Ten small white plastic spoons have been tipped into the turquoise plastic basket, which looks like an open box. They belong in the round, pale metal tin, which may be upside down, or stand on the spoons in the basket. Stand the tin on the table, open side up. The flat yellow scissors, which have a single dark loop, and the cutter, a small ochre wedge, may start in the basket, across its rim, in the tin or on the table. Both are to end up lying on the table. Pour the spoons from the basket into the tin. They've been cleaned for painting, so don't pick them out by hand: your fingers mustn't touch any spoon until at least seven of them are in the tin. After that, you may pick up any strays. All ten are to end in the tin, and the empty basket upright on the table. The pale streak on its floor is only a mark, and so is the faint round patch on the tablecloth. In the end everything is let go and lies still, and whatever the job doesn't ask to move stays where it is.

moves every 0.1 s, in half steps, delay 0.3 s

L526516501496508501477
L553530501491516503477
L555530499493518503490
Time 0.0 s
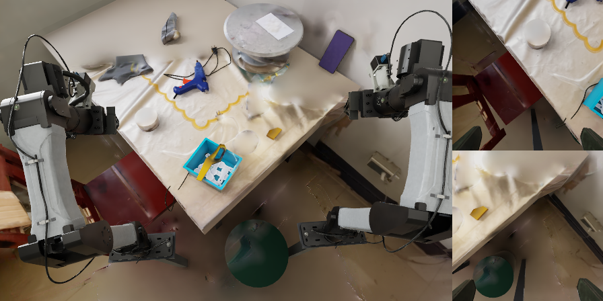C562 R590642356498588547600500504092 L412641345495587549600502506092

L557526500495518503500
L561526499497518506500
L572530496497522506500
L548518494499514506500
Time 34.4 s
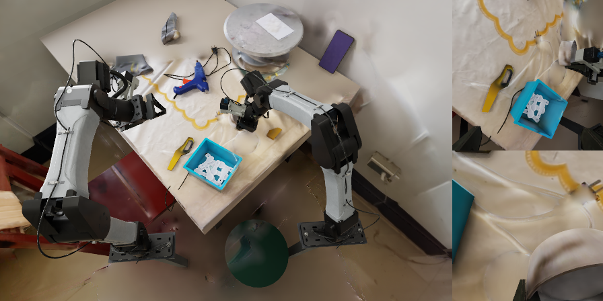C562 R507702379459591505525506597004 L442653360543580543588452500092

R498504498500508467497 L428476471502494535500
R496504501503506470497 L435480476501494531500
R496504501505506472497 L437480477501494531500
R498502502504508474497 L439482475499494528500
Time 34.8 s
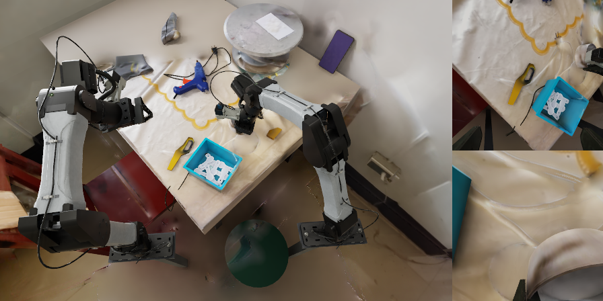C562 R507705376475597501525506597004 L432649355528584546595468501092

R499502504503508474497 L441484476499494528500
R497500506503508480497 L452488482500496522500
R497504508507506485497 L460490485499496518500
R499504508506506489497 L466494488496496513500
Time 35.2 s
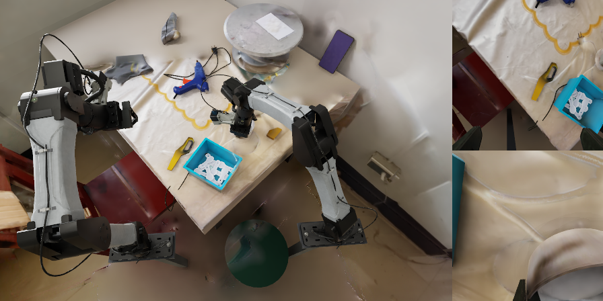C562 R507708374490599498525505597004 L422645350512587548599484503092

R499504508506506491497 L471496489496496511500
R497504508505506493497 L475496492496498510500
R495502505505504493497 L477498490497498508500
R495500505505504495497 L479498492497496508500
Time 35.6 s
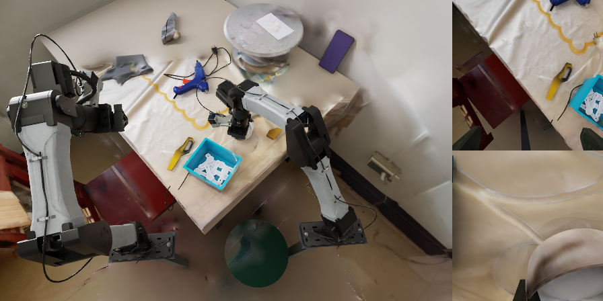C562 R507710373496600497526504596004 L417642348503586550600494504092

R495502505505504495497 L479498492497496506500
R497502506505504495497 L481498493497496506500
R497498504503504494497 L487500496
R497496504503504494497 L492502497
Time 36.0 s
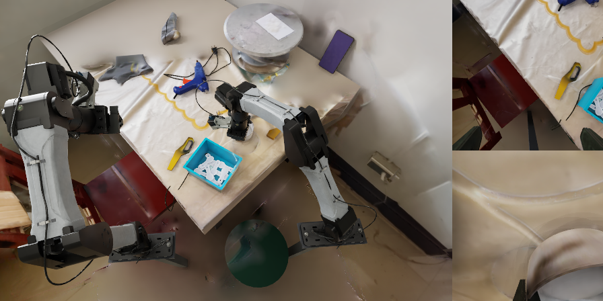C562 R507712373499600497526503596004 L414641346498586551600500505092

R495494505505504497497 L494504499
R495490507507504497497 L494504499494498497500
R495490507507504497497 L496504501494498497500
R495490507 L496504501494498497500
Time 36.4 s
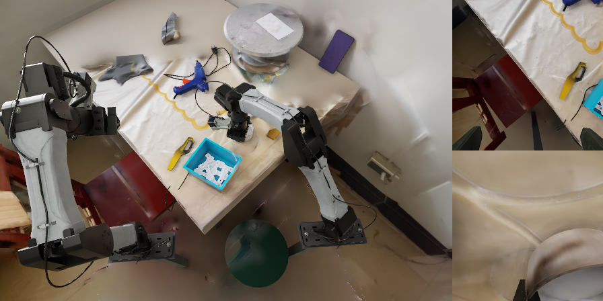C562 R507714373500600496527503596004 L413641345495586551600502505092

R497494506 L497508506496498497500
L497510506494498497500
L499510506494498497500
L499506504
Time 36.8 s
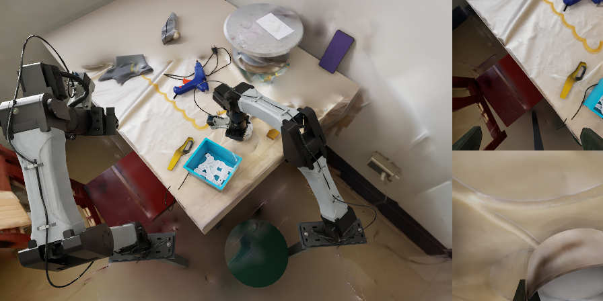C562 R506712374501600499528501596004 L412640345495586551600503505092

hold
hold
hold
hold
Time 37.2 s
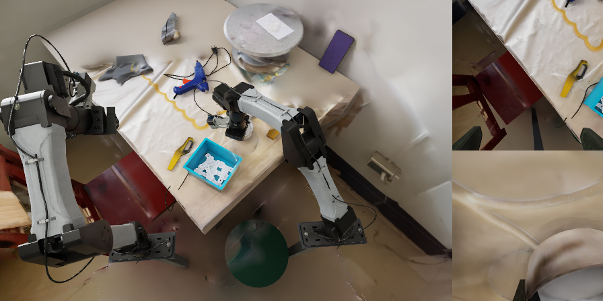C562 R506713374501600500528500596004 L412641345495587549600502505092

hold
R500500498498500502540
R500500498498500502540
R500500500500500500525
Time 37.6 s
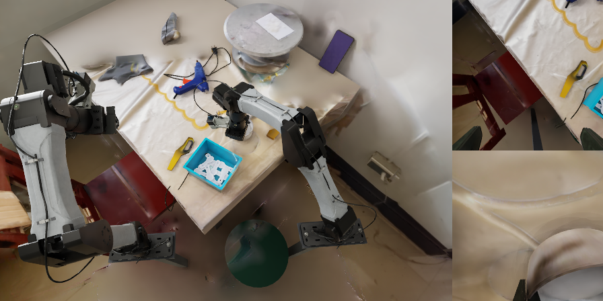C562 R506713374501600500528500596004 L412641345495587549600502506092

hold
hold
hold
hold
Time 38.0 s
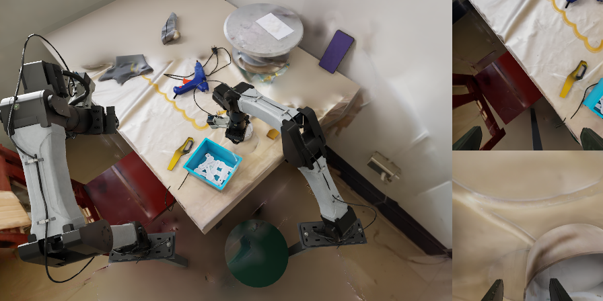C562 R506712374501600499528500596043 L412641345495587549600502506092

R500468498
R500436498
R494422497505504515500
R491428492513508529500
R494436475513514539500
R494430462514516545500
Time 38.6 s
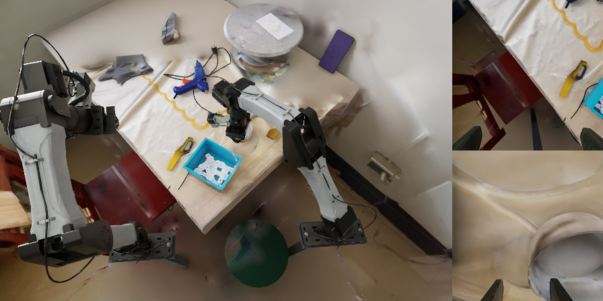C562 R507707373503600498529501596043 L412641345495587549600502506092

R490434454512516547500
R489446445510514546500
R491456446506514546500
R496460444506516546500
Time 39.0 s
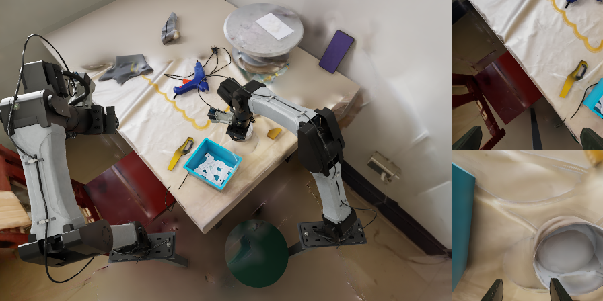C562 R505701371485598509533497594043 L412641345495587549600502506092

R494464444506516546500
R494468442506514546500
R496476455500510533500
R499480457499508528500
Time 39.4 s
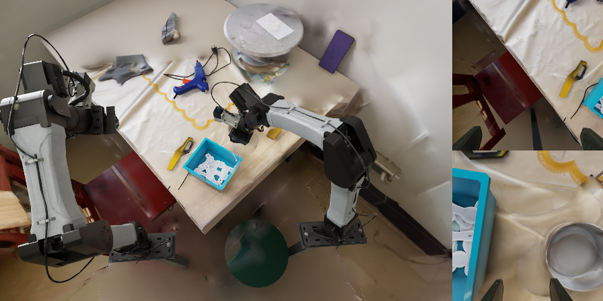C562 R503696366463591520541497591043 L412641345495587549600502506092

R496480463503508531500
R497480459503508529500
R500480465500506522500
R499482469500506520500
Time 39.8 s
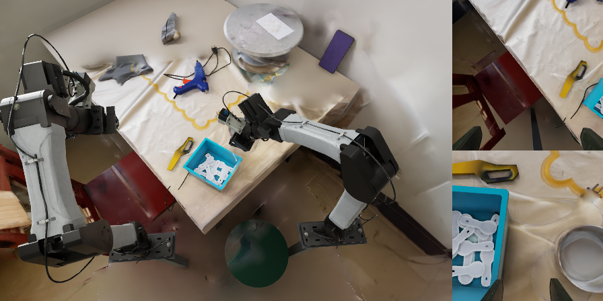C562 R502693362449582527547500588043 L412641345495587549600502506092

R501484472502506523500
R502484468504506523500
R502482466504506523500
R503484472501504518500
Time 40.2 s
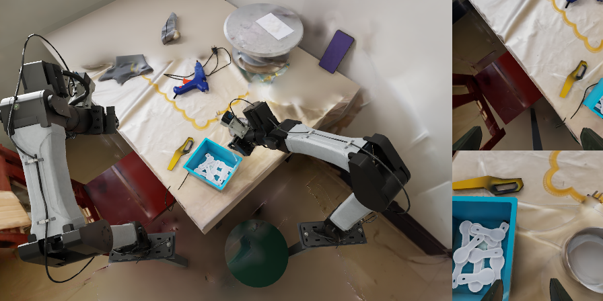C562 R501692359442575532550503587043 L412641345495587549600502506092

R506488479500502512500
R505490485499502508500
R505490485501500506500
R504488487501500506500
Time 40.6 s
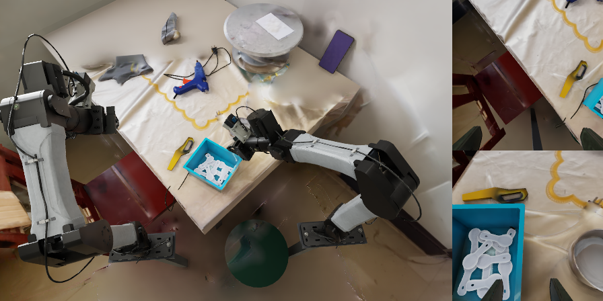C562 R500691357436568535552505585043 L412641345495587549600502506092

R504488487501498506500
R504488490
R501494494
R501498496
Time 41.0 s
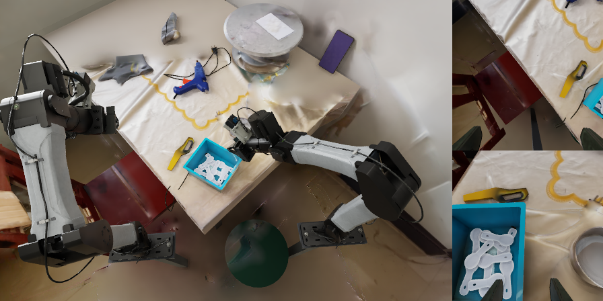C562 R501691356435567536553506585043 L412641345495587549600502506092

hold
hold
hold
hold
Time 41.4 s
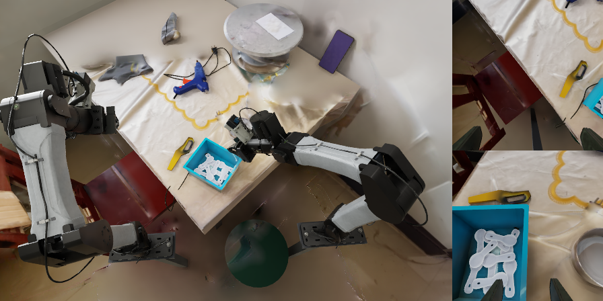C562 R501689355434566535552507585043 L412641345495587549600502506092

R493518503500502500500
R483534505500504500500
R481550505498506498500
R483568505495506491500
R495562505494506489500
R496552510495506491500
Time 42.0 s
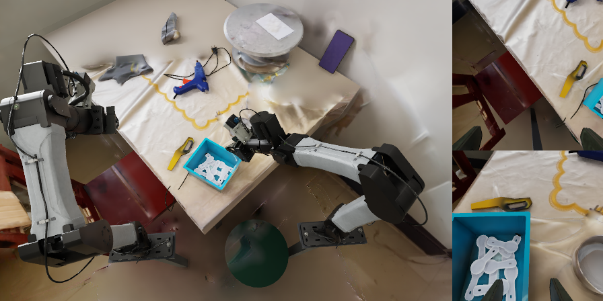C562 R498689355431562536551507586043 L412641345495587549600502506092

R496546511497506493500
R496548510497504491500
R499546506495504491500
R499542506497504491500
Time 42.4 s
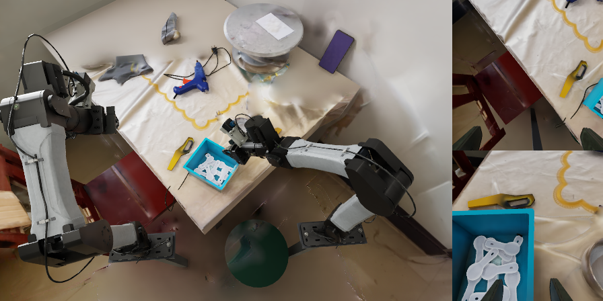C562 R496694355431563536552508585043 L412641345495587549600502506092

R499540506497504491500
R499544506497504491500
R499544508497504491500
R501540506497504491500
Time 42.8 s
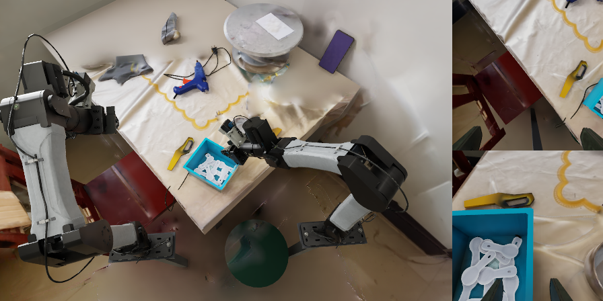C562 R495697356431563536552508585043 L412641345495587549600502506092

R503536505497504491500
R503530505497504493500
R503530505497504493500
R503530505497504491500
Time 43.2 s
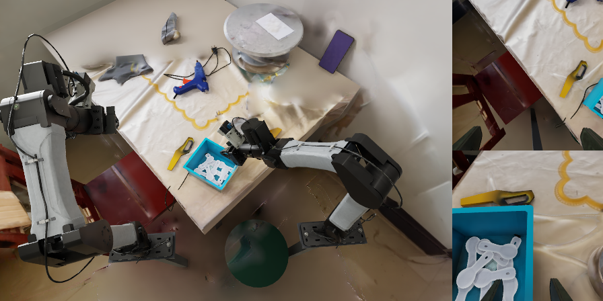C562 R494699357432564536552508585043 L412641345495587549600502506092

R504530503497504491500
R504522503499502494500
R502510502
R502504502
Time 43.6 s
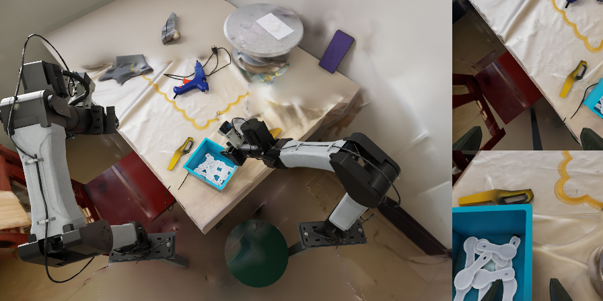C562 R494701357433565536553508585043 L412641345495587549600502506092

hold
hold
hold
R500500500500500500460
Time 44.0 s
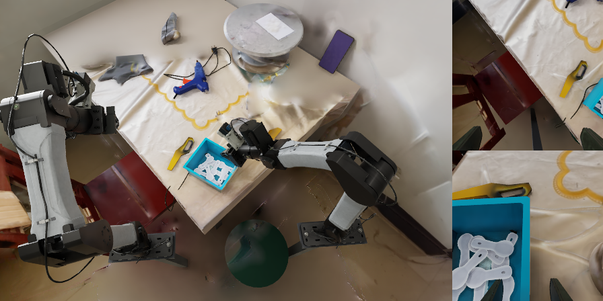C562 R494703357434566536554507584043 L412641345495587549600502506092

R500500500500500500460
R500500500500500500480
R500500500500500500494
R500500502500500500494
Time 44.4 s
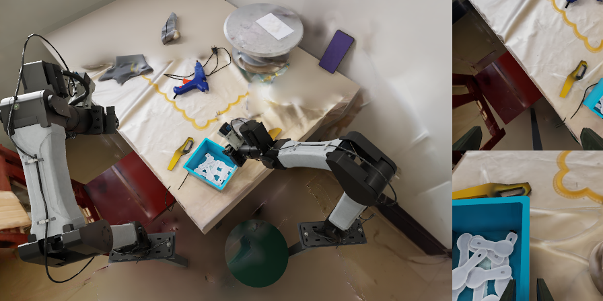C562 R494703357434566536554507584013 L412641345495587549600502506092

R500500502500500500494
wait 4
R496454513504500501494
R492410525508500501494
R503390539516496489494
R513374553525490482494
R520366571536486478494
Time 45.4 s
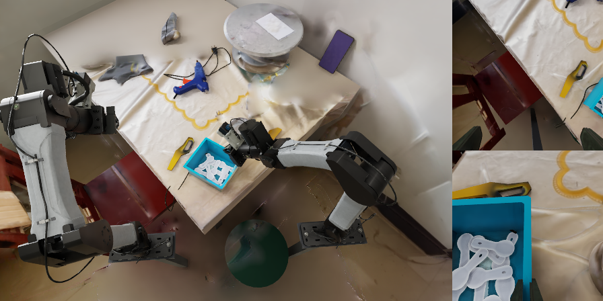C562 R494702357436568535554507584007 L412641345495587549600502506092

R525370577539484474494
R528378574540482470494
R528388572540482468494
R530402572537482464494
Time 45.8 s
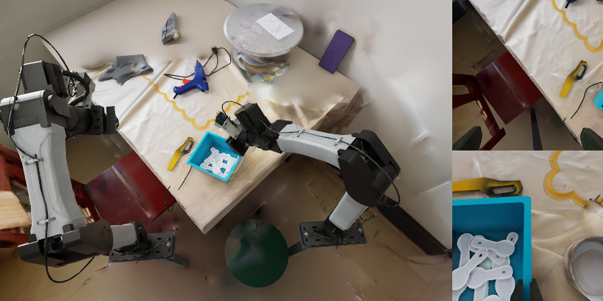C562 R497693362447578534550496587007 L412641345495587549600502506092

R532418573534482459494
R534422573534482459494
R536416573534482459494
R538414574534482459494
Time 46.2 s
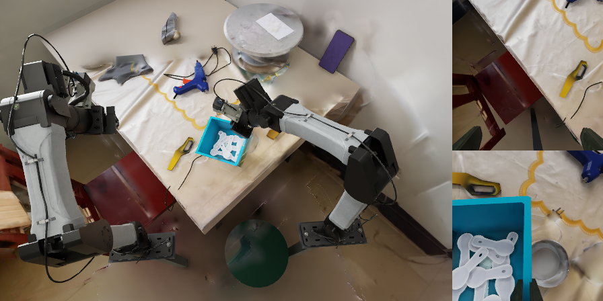C562 R502678371458582540538476589007 L412641345495587549600502506092

R538414574534484459494
R540434572532484457494
R542450570532484457494
R544466571530484455494
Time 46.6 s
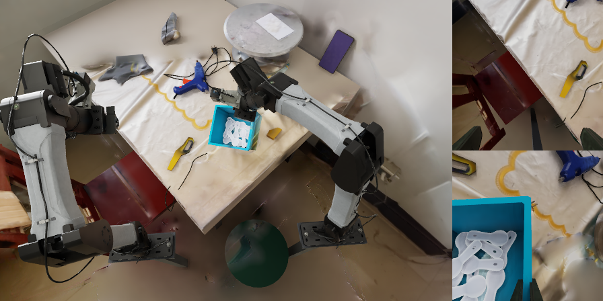C562 R506669380473584546521458588007 L412641345495587549600502506092

R547472567529484452494
R547480565526486454494
R545484559526486458494
R540486550522490465494
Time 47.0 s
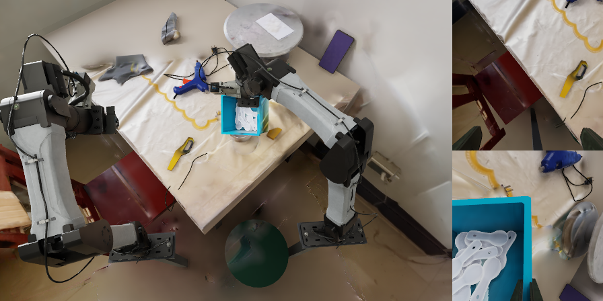C562 R510664390486582555503444583007 L412641345495587549600502506092

R534488540519492473494
R531498530514494476494
R528510523510496479494
R529514519505498481494
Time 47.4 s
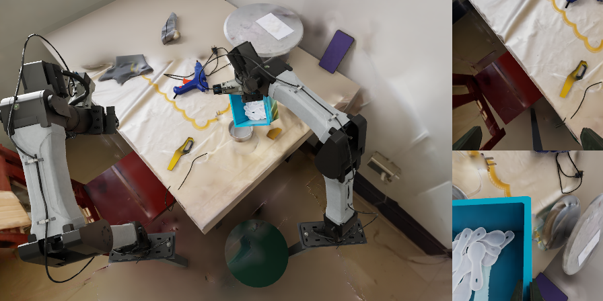C562 R514664397496577563485437576007 L412641345495587549600502506092

R527510519505500485494
R525510519507500485494
R525512519507500485494
R524512514504500487494
